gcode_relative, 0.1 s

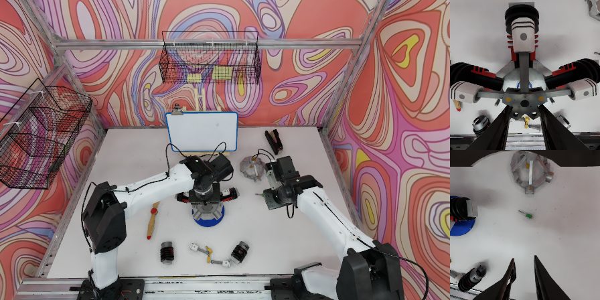R 269 -234 127, 35 10 -93, 27 -96 0, 27. L 270 7 120, 18 0 -98, 3 -100 1, 41. Camera -124 -58 881, 64 0 -77, -1 -100 0

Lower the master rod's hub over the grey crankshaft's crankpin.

T1 G91 G1 X0.0 Y0.0 Z0.0 A0.0 B0.0 C0.0 S27.5
T2 G91 G1 X0.2 Y0.2 Z-1.2 A0.0 B0.0 C0.0 S0.0
